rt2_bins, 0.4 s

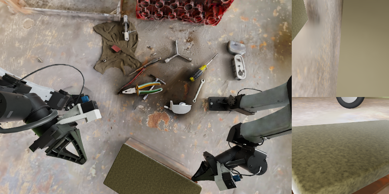R -283 -170 184, -47 88 -1, 88 47 2, 0. L -176 152 372, -69 -72 -10, -7 -7 99, 0. Camera -82 -3 715, 16 2 -99, 2 -100 -2

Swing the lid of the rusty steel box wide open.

0 129 129 129 128 128 126 255 128 128 128 128 128 128 255
